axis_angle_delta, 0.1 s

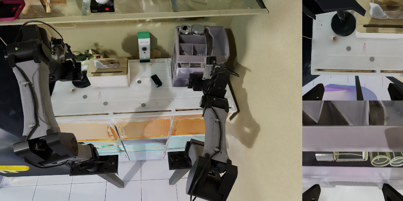R 316 -277 171, 91 -1 -42, -3 -100 -4, 91. L 273 269 250, 45 -1 -90, 3 -100 3, 92. Camera -178 -23 779, 52 -3 -85, -6 -100 0

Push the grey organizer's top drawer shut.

right position: 2.6 -1.0 0.3; rotation: -0.30 -0.88 -0.37 6.8; gripper: 9.2
left position: 0.0 0.0 0.0
